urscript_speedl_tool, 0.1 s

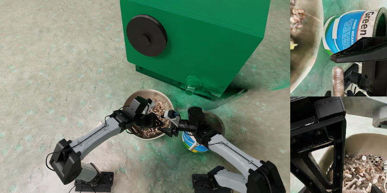R 87 765 328, -90 35 26, 29 2 96, 71. L 75 762 321, 78 62 7, 62 -77 -16, 20. Camera 974, 0 84 54, 100 0 0

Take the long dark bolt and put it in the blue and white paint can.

speedl(in_tool([-0.002, -0.006, -0.001, 0.08, -0.01, -0.03]), a=5) # right
rq_move(171) # right
speedl(in_tool([0.005, 0.002, 0.002, 0.03, 0.01, -0.01]), a=5) # left
rq_move(255) # left
